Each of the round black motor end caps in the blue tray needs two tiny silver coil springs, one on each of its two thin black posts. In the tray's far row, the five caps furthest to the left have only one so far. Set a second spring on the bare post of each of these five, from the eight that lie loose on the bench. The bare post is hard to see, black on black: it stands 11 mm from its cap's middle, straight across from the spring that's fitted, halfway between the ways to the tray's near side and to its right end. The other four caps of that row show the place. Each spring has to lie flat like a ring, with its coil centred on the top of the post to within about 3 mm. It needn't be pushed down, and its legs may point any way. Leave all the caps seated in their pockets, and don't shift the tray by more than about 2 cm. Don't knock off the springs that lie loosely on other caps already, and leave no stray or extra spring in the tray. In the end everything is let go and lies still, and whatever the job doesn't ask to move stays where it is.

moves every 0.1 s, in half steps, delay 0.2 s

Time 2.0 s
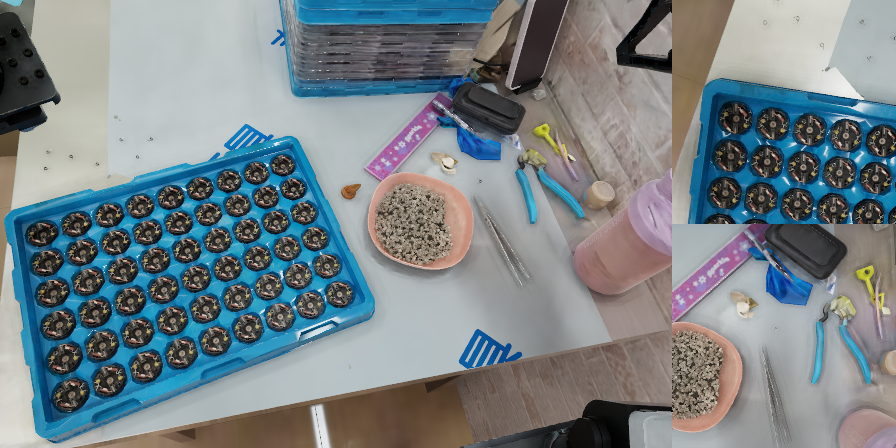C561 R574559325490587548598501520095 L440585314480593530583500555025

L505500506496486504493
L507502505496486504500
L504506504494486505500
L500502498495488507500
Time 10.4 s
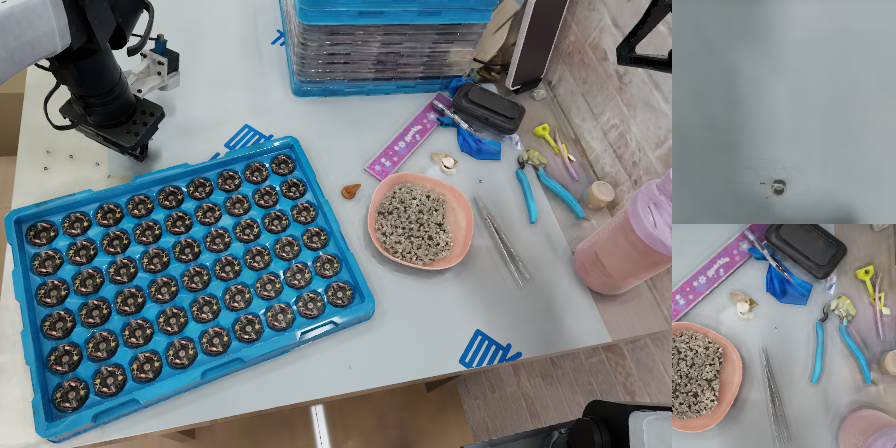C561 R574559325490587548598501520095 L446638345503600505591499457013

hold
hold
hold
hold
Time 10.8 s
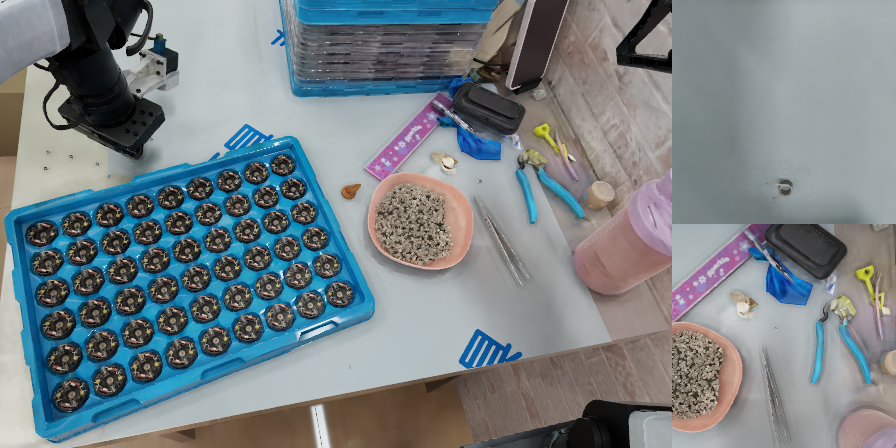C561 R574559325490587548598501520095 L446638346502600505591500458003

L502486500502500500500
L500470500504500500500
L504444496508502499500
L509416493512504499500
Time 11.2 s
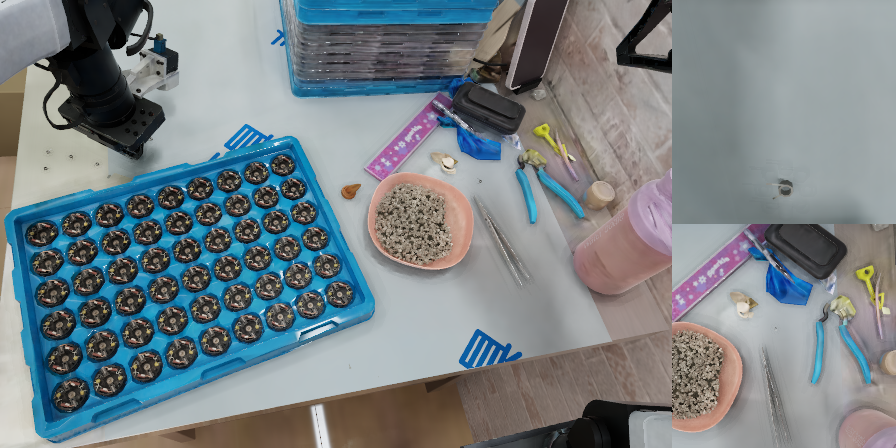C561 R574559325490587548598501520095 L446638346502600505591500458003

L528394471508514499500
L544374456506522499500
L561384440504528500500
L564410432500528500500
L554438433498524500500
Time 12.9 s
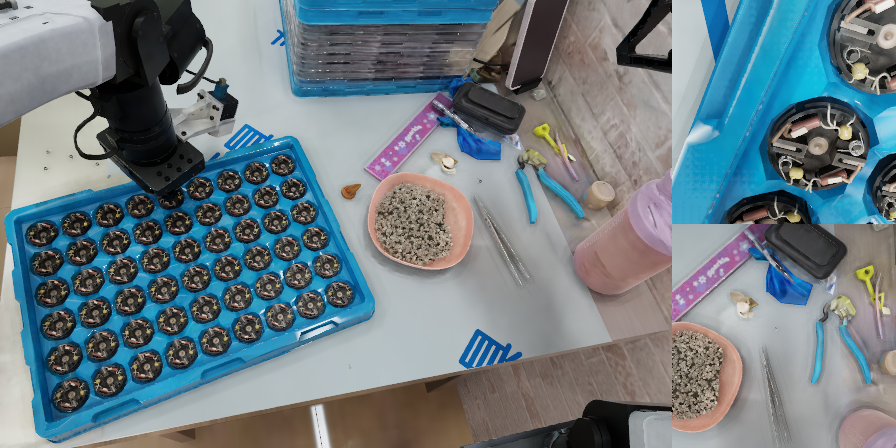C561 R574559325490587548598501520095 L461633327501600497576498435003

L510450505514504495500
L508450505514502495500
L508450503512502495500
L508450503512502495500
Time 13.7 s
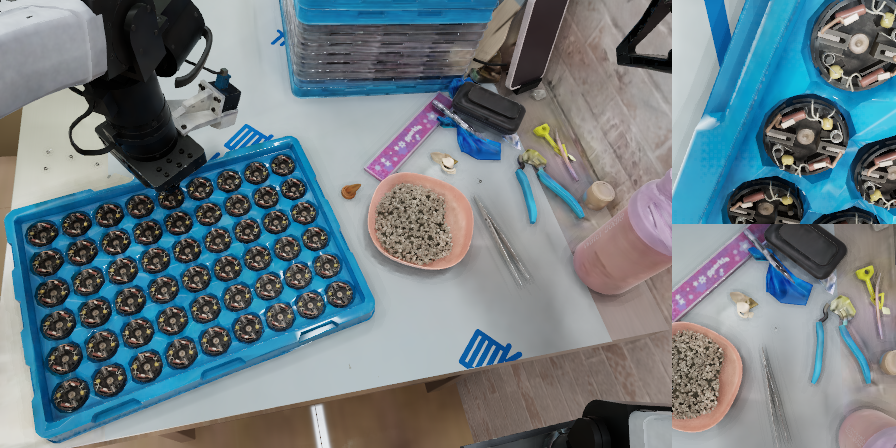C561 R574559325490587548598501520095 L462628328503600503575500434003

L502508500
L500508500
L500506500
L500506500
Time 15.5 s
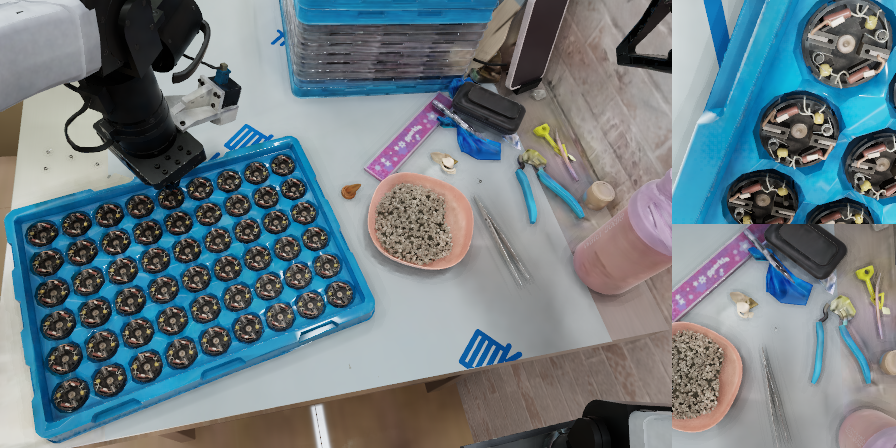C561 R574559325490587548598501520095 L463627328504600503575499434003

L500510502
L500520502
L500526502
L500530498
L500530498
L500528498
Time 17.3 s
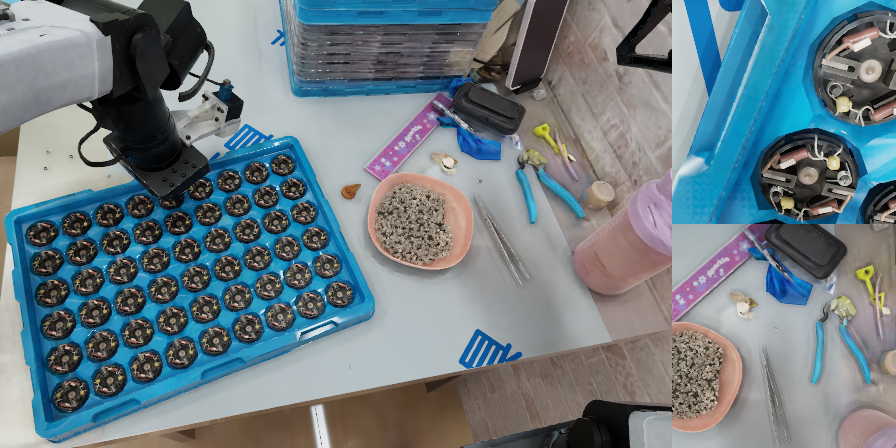C561 R574559325490587548598501520095 L463634328504600504575499434003

hold
L500500500500500500511
L500500500500500500511
L500500500500500500507
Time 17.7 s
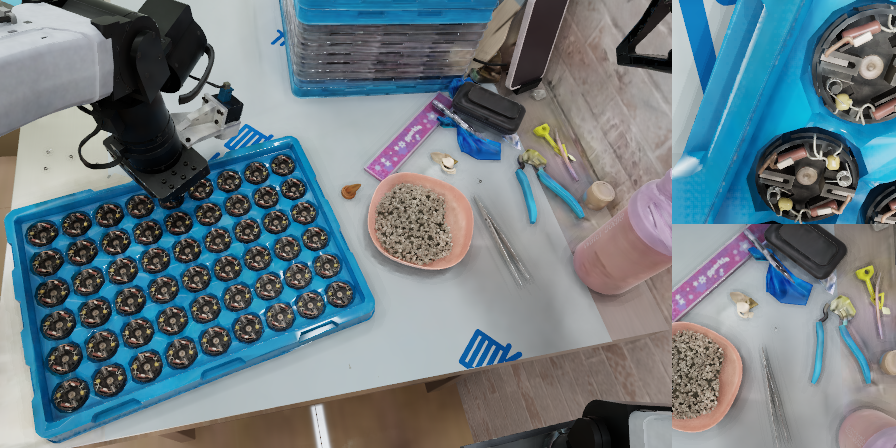C561 R574559325490587548598501520095 L463634328504600503575499434004

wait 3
L500484500
L498468500
L481446508500492502500
L466424519500482502500
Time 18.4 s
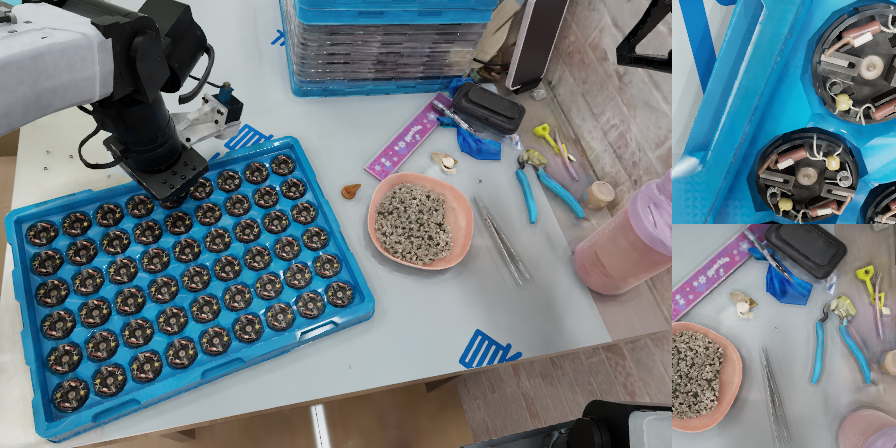C561 R574559325490587548598501520095 L463634328504600503575499434013

L442428529500476502500
L417446533496468502500
L410472524490468505500
L409492520488470505500
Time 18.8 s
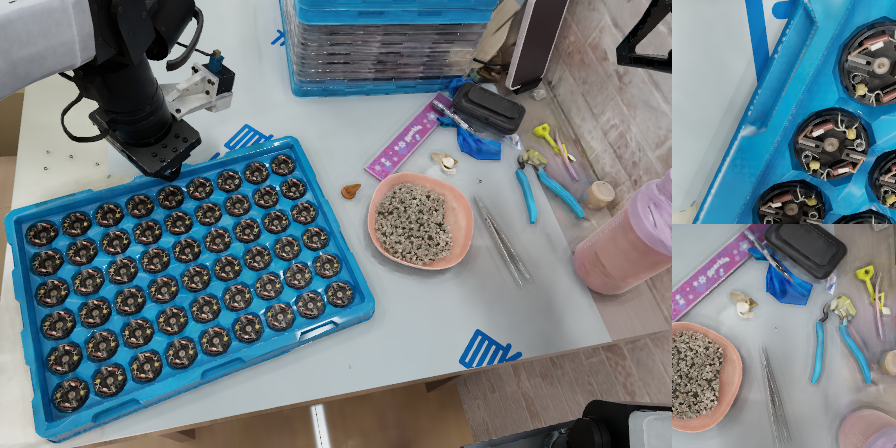C561 R574559325490587548598501520095 L460625332504600506578500438013

L415500518490472505500
L421496519492474505500
L430500520496474504500
L439502517498476504500
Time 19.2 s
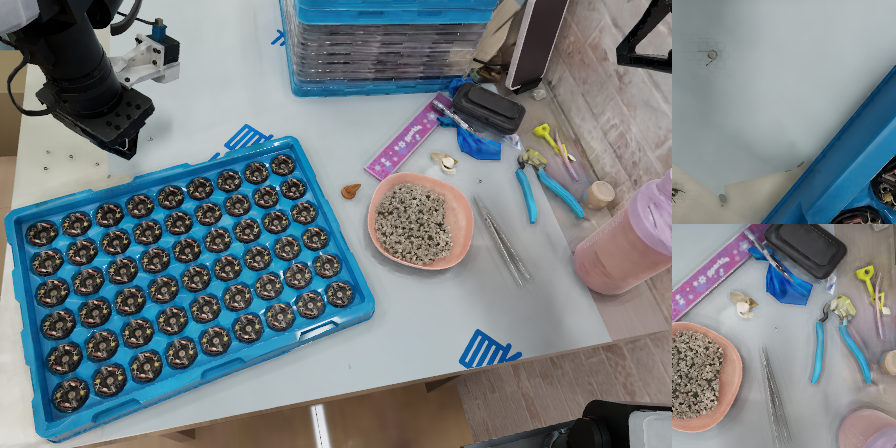C561 R574559325490587548598501520095 L447624337503600502586499450013

L451506510498478504500
L459504512500480504500
L465500513502482504500
L471500513502486504500
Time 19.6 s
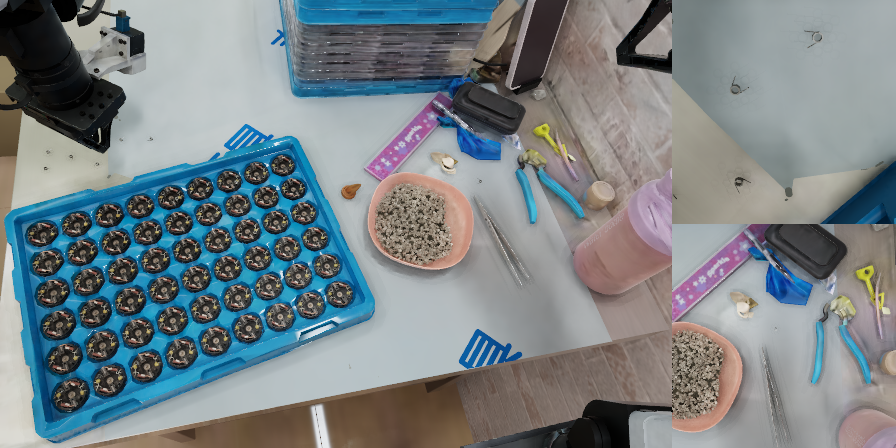C561 R574559325490587548598501520095 L438626340502600501591498459013

L477504512502490504500
L481508514500492504500
L483510514500492504500
L481508512500492504500
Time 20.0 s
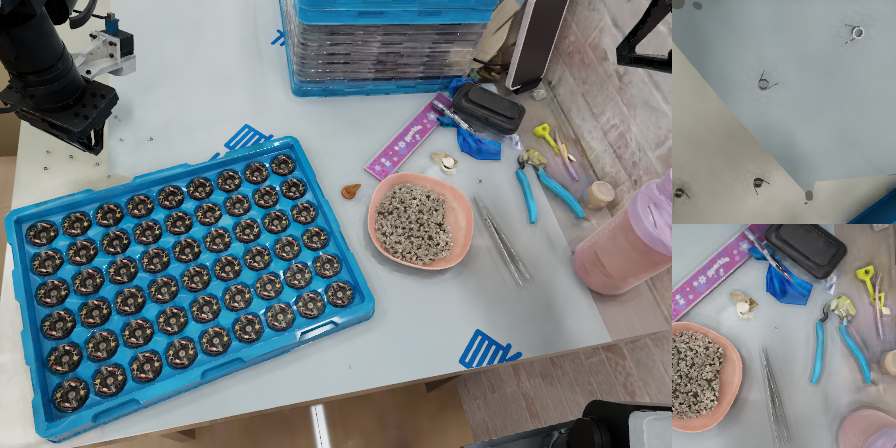C561 R574559325490587548598501520095 L436628340502600500593498463013

L481502508500494504500
L481494508502494504500
L483490508502494504500
L485490507502494504500
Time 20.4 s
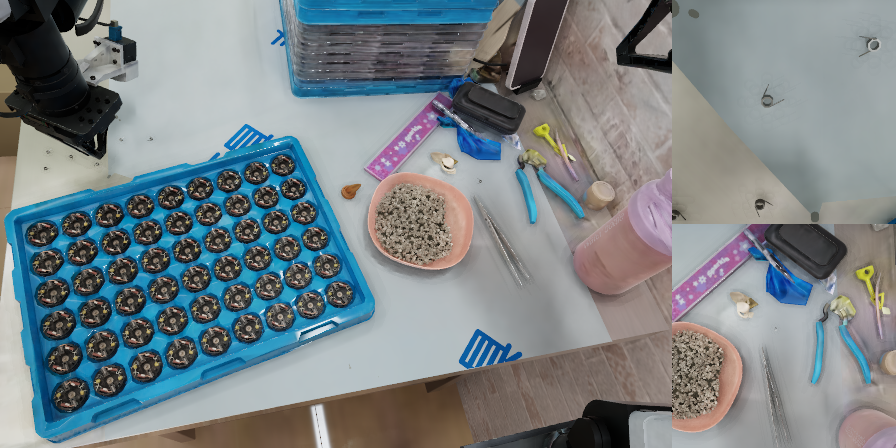C561 R574559325490587548598501520095 L436631340502600498593498464013

L485490507502494504500
L485490507502494504500
L486492503
L490496499
L496500496
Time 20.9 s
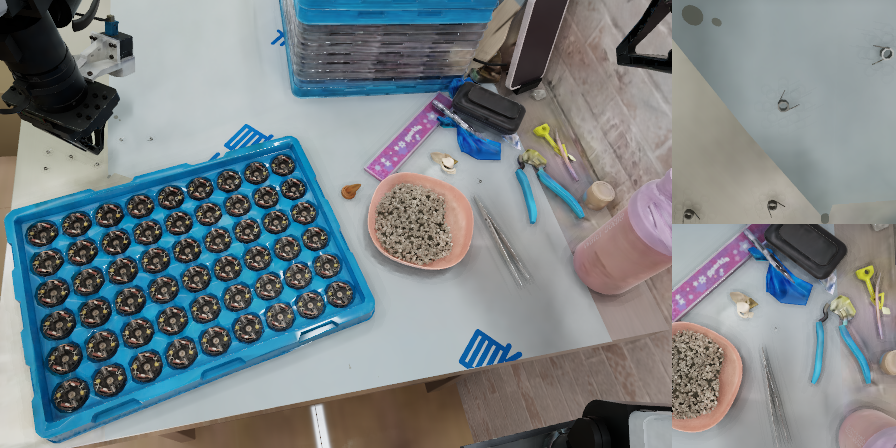C561 R574559325490587548598501520095 L435630342501600500594499465013

hold
hold
hold
hold
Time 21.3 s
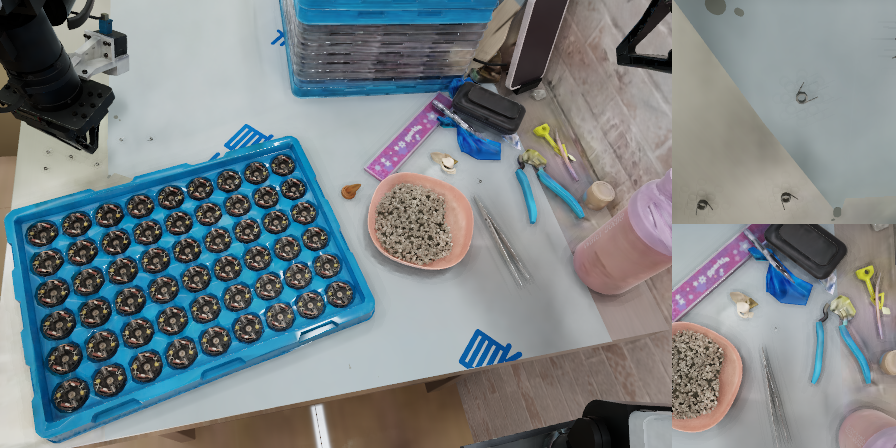C561 R574559325490587548598501520095 L434630341500600500594500466013

L500514502
L500526502
L500528502
L500534500
L500534502
L500530502
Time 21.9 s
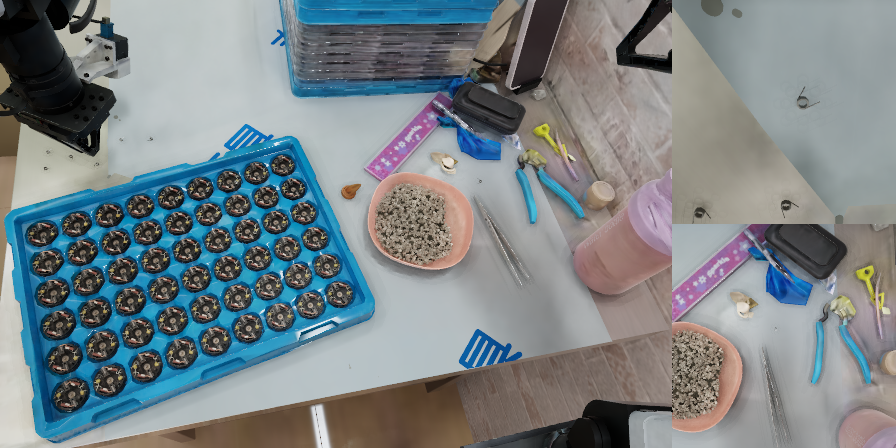C561 R574559325490587548598501520095 L434631341500600499594500466013

L500528504
L500528502
L500526502
L500526500
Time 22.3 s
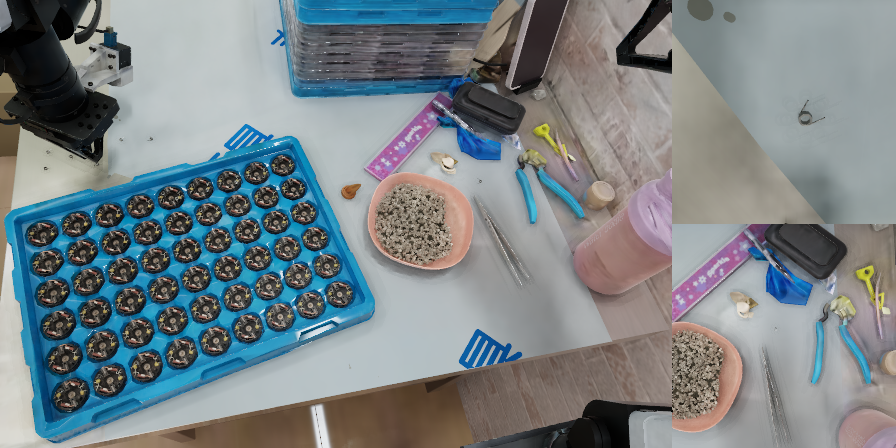C561 R574559325490587548598501520095 L434635341500600499594500466013

L500524502
L502522502
L502518500
L500516498
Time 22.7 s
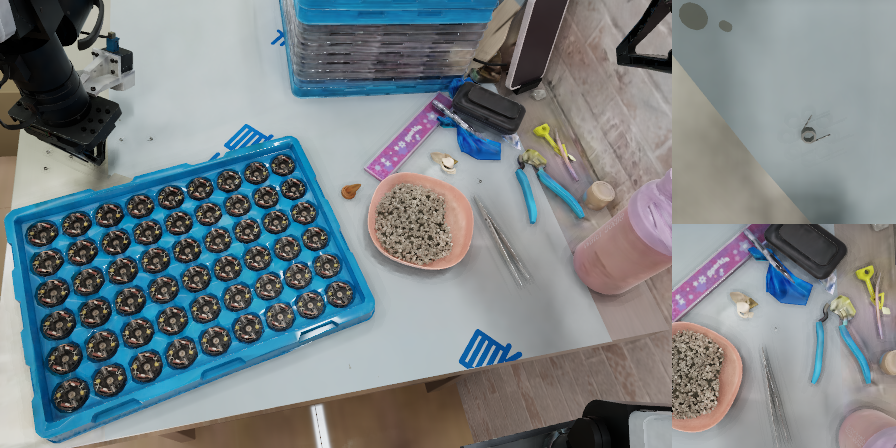C561 R574559325490587548598501520095 L434637342500600500594500466013

L500514498
L500512498
L500512498
L500508498
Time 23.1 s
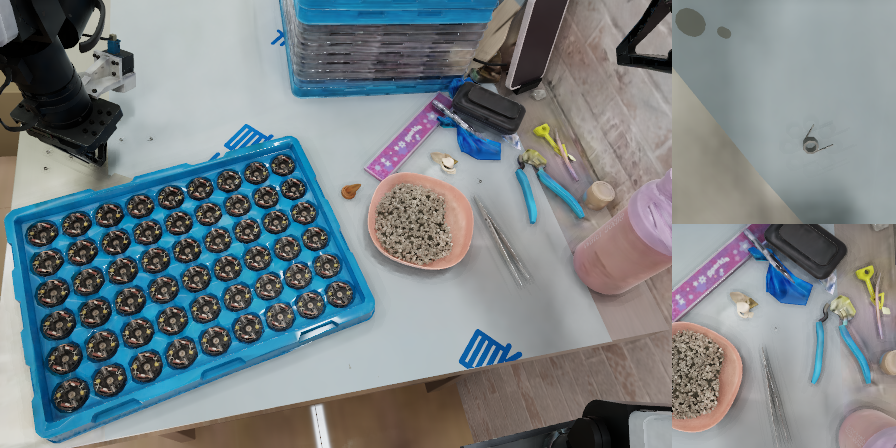C561 R574559325490587548598501520095 L434638342500600500594500466013

L502504500
hold
hold
L500502500500500500492
L500502500500502500492
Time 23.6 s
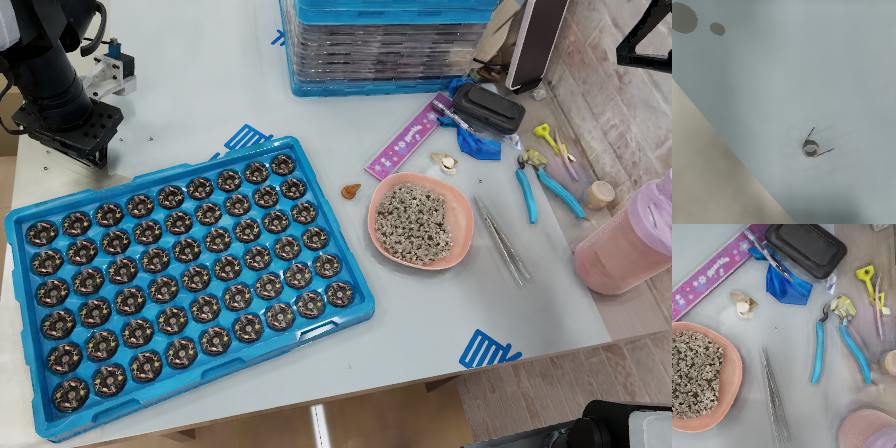C561 R574559325490587548598501520095 L434638341500600499594500466013

hold
hold
hold
hold
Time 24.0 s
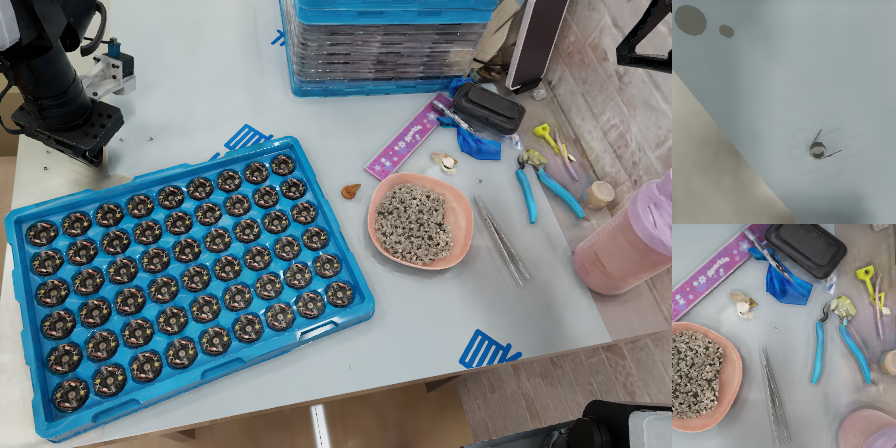C561 R574559325490587548598501520095 L433639342499600500594501466003

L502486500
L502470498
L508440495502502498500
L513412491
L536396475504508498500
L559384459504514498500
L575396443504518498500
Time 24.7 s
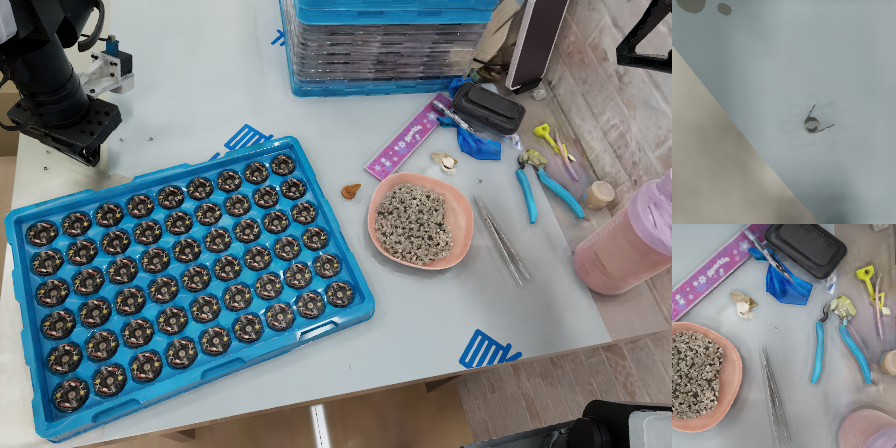C561 R574559325490587548598501520095 L433636340499600498594500466002

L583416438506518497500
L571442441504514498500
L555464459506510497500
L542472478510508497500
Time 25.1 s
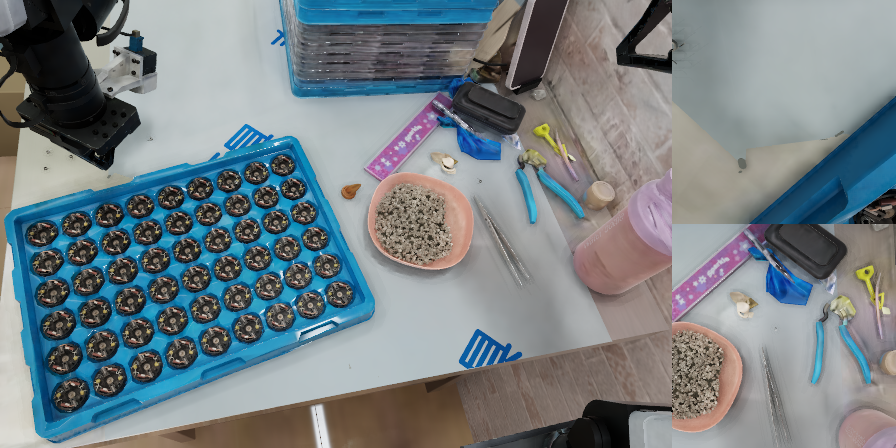C561 R574559325490587548598501520095 L444627332499600496590499457001

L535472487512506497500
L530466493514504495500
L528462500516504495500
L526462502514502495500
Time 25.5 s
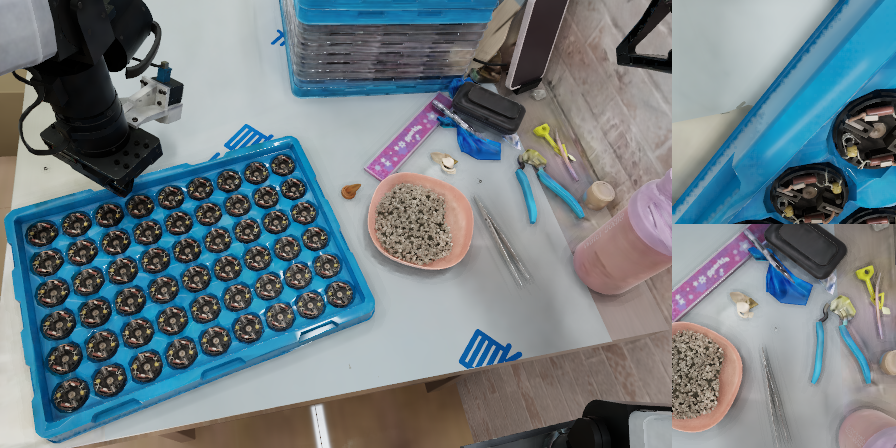C561 R574559325490587548598501520095 L449629325498600493588499452001

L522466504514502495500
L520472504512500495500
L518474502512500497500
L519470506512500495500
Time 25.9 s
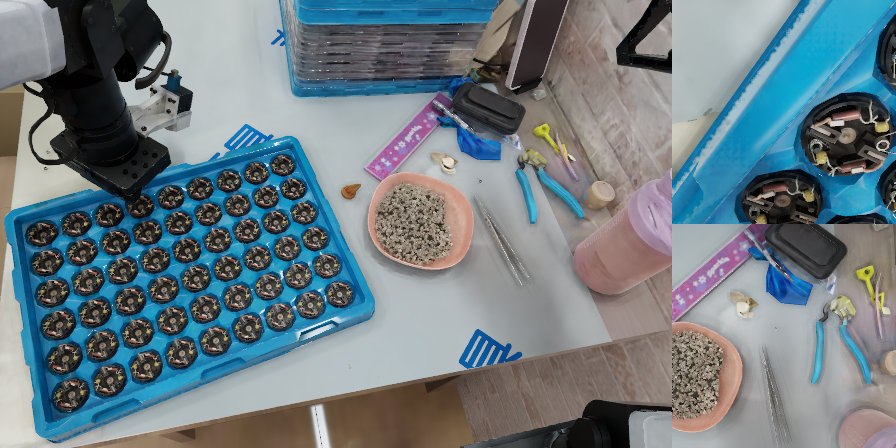C561 R574559325490587548598501520095 L451630324498600494587499451001

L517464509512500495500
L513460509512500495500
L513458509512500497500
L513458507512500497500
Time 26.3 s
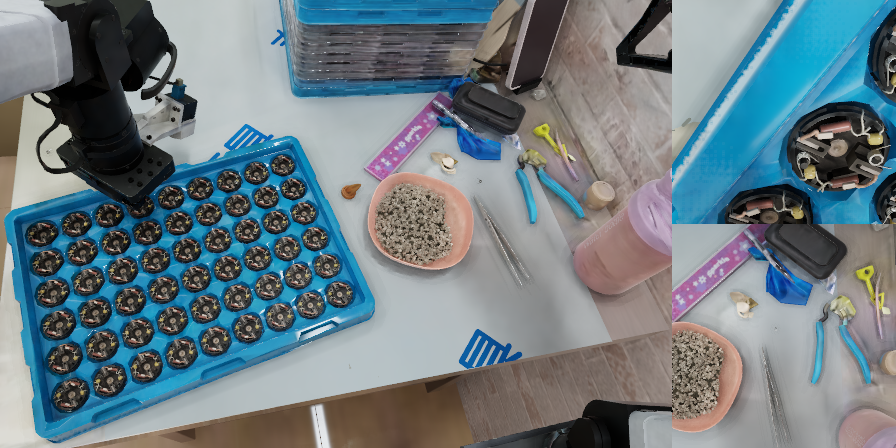C561 R574559325490587548598501520095 L452632323498600495587499450001

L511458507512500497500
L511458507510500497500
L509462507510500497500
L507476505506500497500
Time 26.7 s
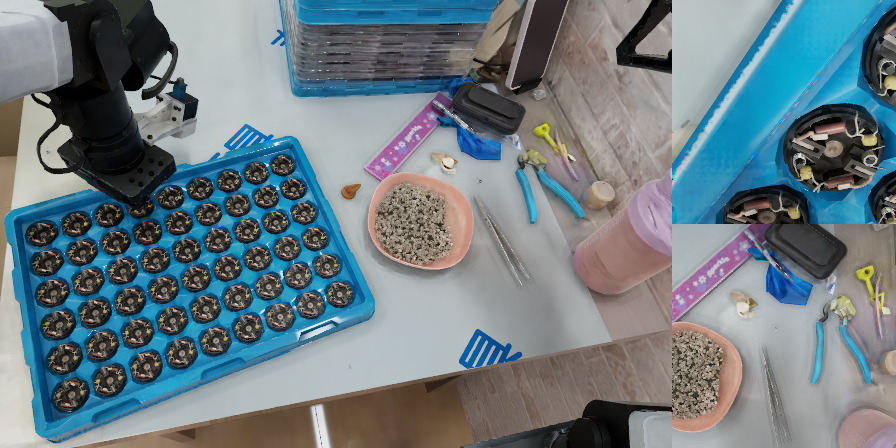C561 R574559325490587548598501520095 L453631323499600496587499450001

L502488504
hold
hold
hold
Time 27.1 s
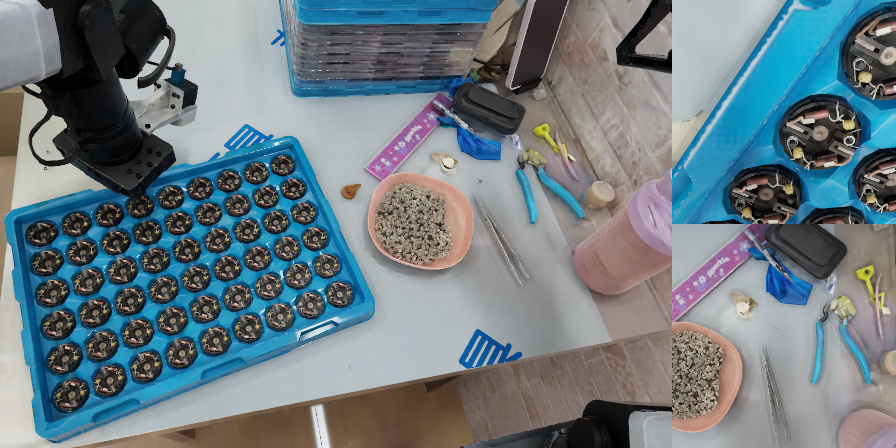C561 R574559325490587548598501520095 L454627324500600500587500450001

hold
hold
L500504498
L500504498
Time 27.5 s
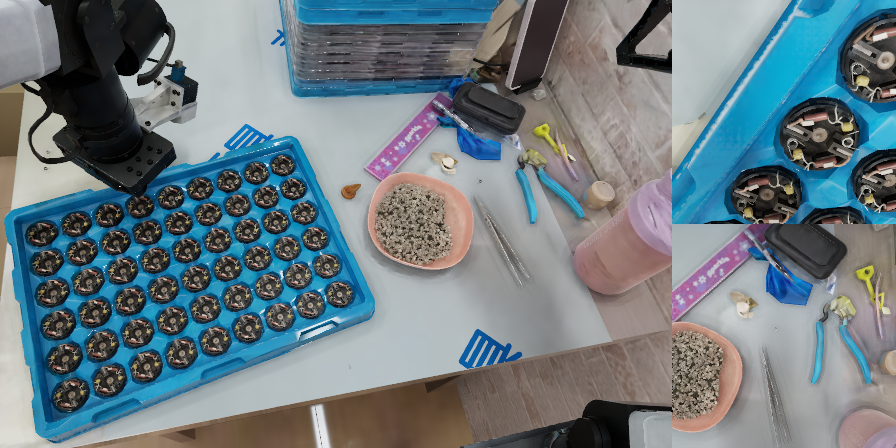C561 R574559325490587548598501520095 L454626324500600500587500450001

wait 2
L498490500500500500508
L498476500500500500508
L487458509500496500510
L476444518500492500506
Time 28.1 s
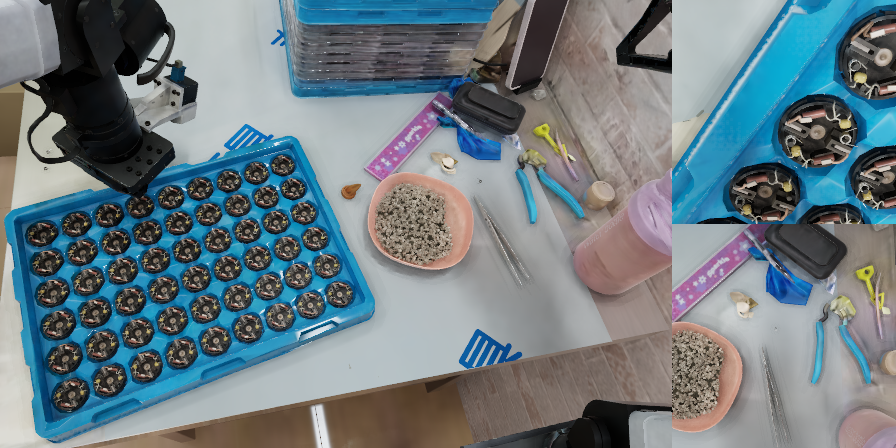C561 R574559325490587548598501520095 L454626324500600500587500450005

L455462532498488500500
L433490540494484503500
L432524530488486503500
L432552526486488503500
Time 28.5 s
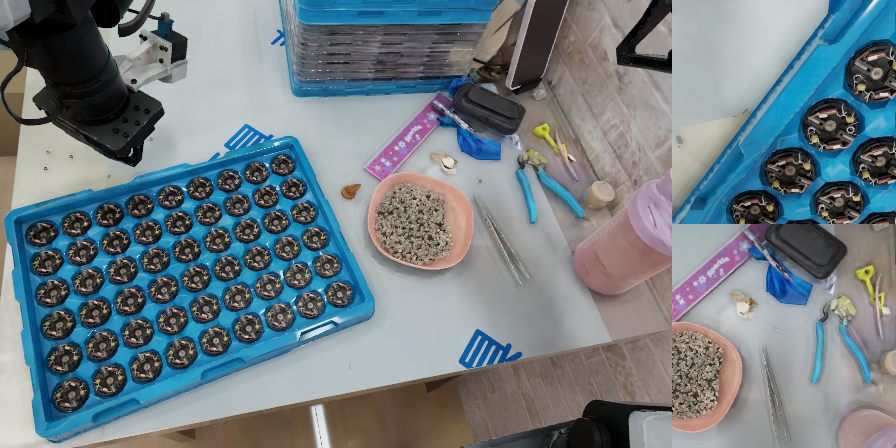C561 R574559325490587548598501520095 L452615330502600506588501453012

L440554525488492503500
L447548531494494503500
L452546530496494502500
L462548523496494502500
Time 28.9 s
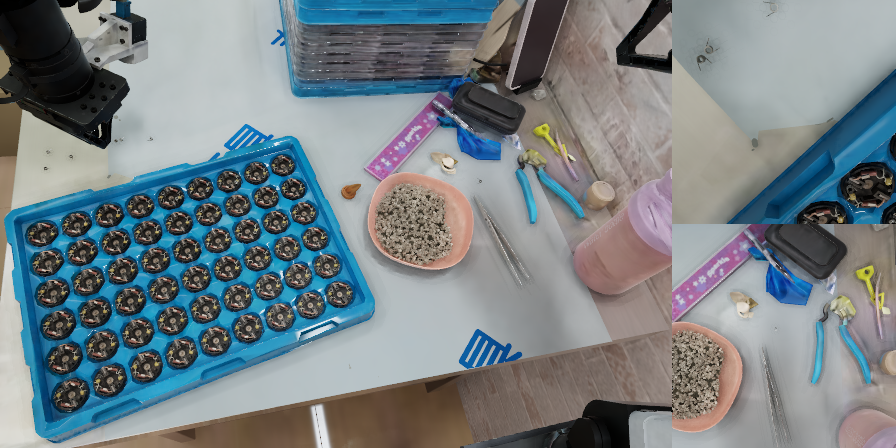C561 R574559325490587548598501520095 L442618336501600503592500461012

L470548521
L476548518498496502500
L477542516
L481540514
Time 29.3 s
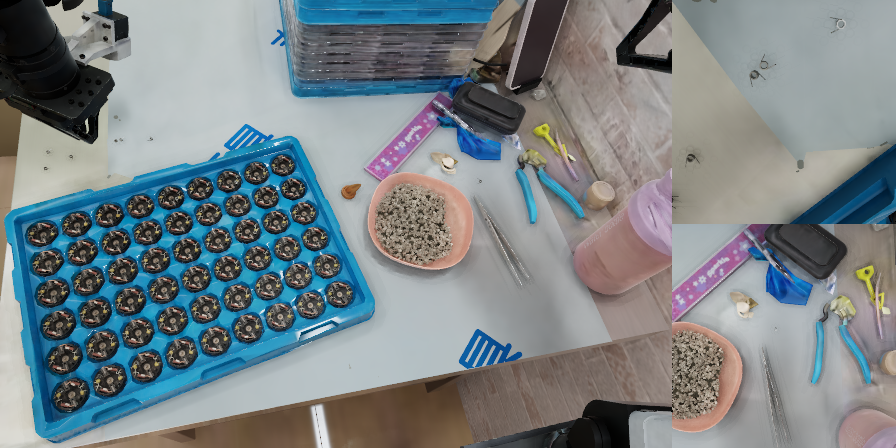C561 R574559325490587548598501520095 L437622339501600503594500465012

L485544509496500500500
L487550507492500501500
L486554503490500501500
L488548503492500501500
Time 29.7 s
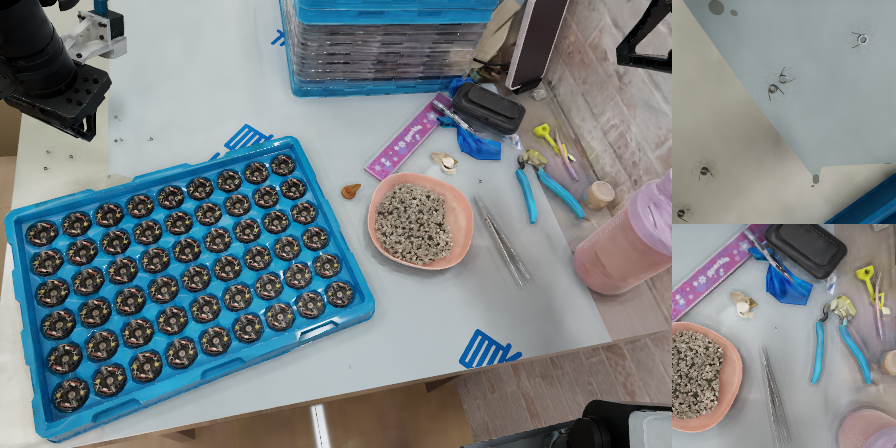C561 R574559325490587548598501520095 L435623341501600504594501466012

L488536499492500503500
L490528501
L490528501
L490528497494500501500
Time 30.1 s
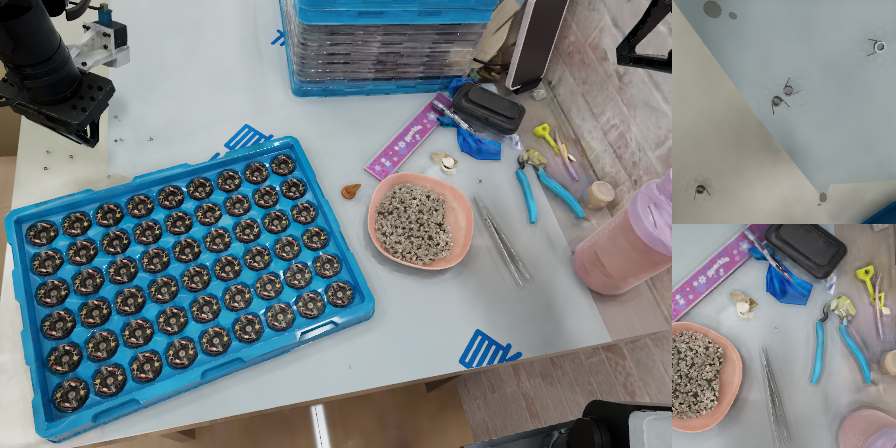C561 R574559325490587548598501520095 L435626342501600502594500466012

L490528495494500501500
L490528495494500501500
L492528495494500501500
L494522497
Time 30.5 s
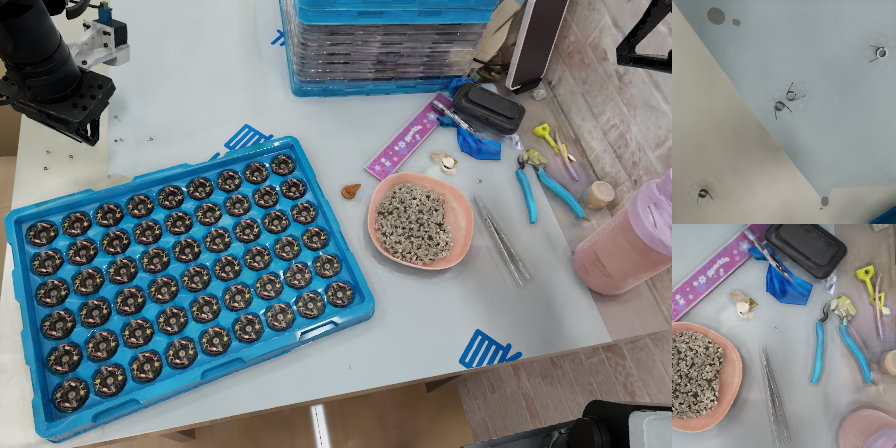C561 R574559325490587548598501520095 L435627342501600502594500467012

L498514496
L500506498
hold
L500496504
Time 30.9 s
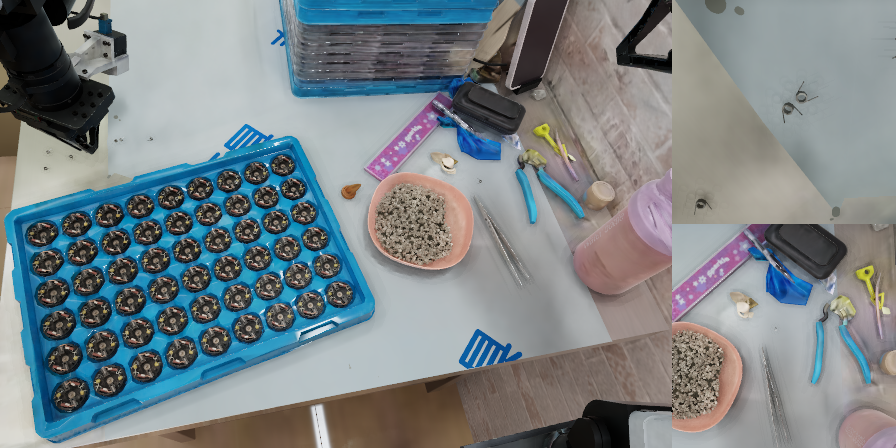C561 R574559325490587548598501520095 L434630341500600499594499467012

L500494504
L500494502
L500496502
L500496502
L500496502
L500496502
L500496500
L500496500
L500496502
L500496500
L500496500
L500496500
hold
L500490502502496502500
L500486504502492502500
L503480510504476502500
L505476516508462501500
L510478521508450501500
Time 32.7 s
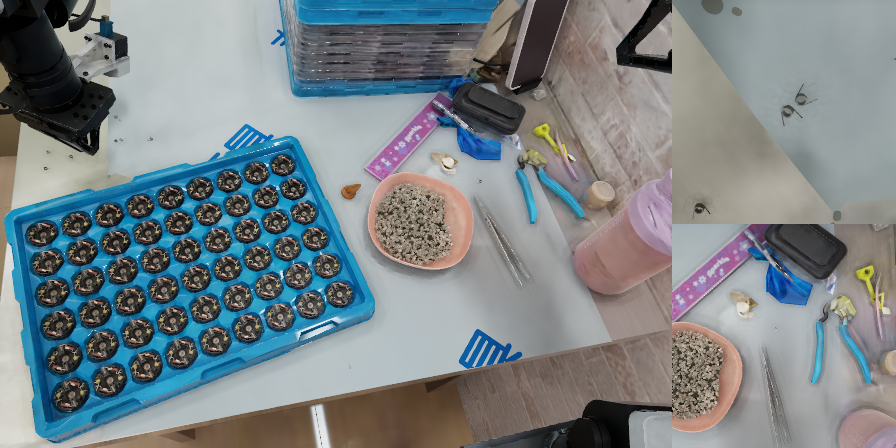C561 R574559325490587548598501520095 L434630341500600500595499468012

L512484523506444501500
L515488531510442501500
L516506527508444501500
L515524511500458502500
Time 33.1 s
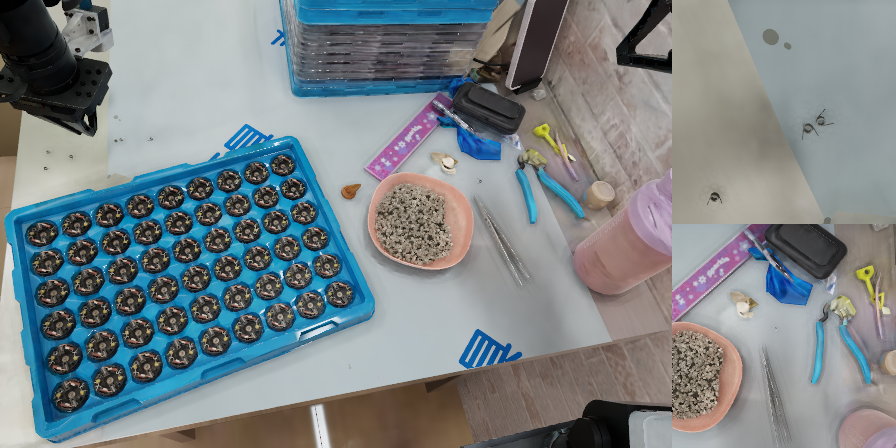C561 R574559325490587548598501520095 L434625346501600507599500489012

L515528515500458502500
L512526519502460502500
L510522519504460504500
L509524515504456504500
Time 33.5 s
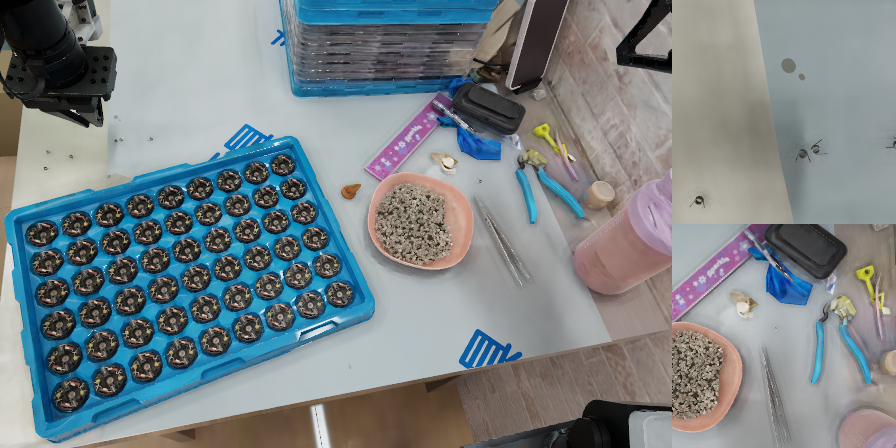C561 R574559325490587548598501520095 L436625348500600509600500510012

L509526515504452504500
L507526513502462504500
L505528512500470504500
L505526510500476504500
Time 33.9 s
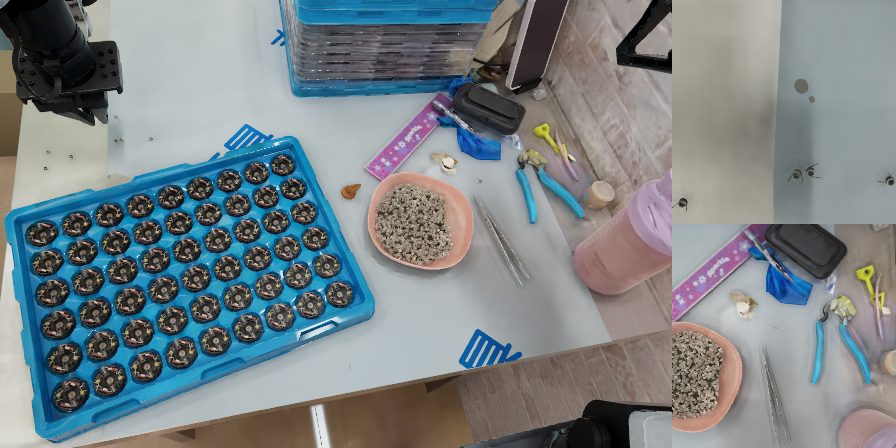C561 R574559325490587548598501520095 L437626350498599510596500529012

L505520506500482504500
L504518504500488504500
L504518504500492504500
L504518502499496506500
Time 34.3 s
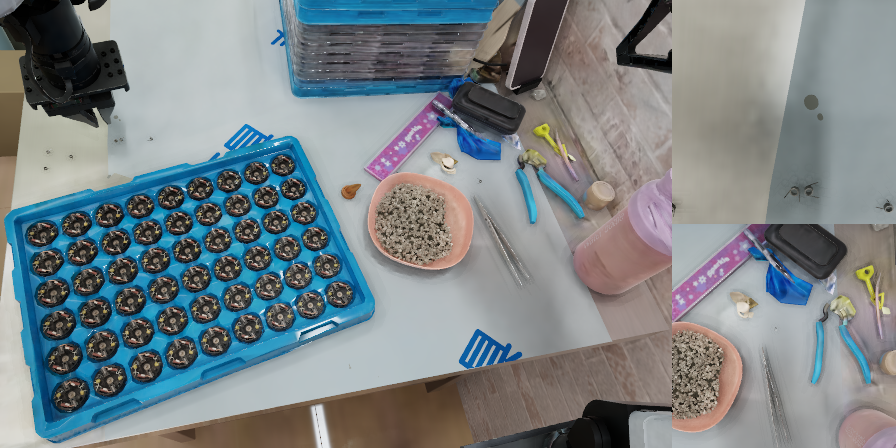C561 R574559325490587548598501520095 L436628351497599510592499538012

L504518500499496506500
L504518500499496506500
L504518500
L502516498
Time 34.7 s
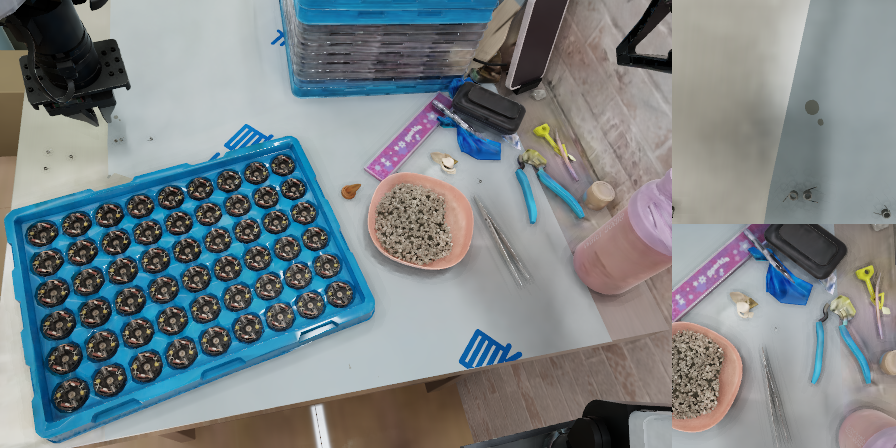C561 R574559325490587548598501520095 L437628351496599511592500540012

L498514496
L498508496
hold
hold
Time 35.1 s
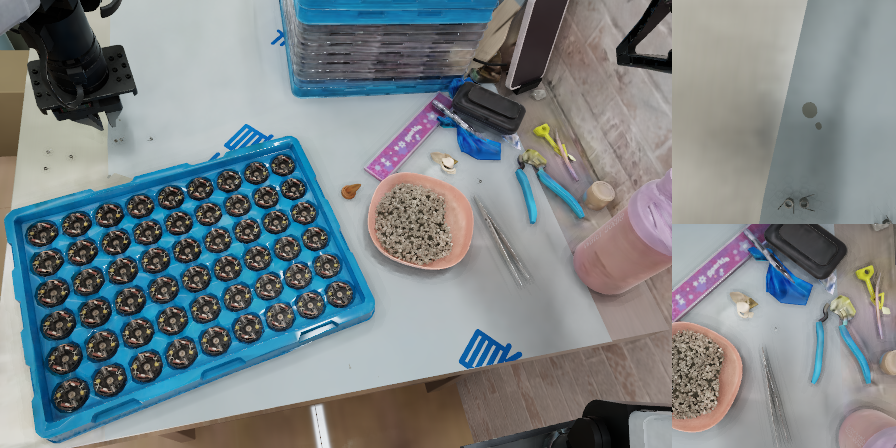C561 R574559325490587548598501520095 L437630351494599510591502541012

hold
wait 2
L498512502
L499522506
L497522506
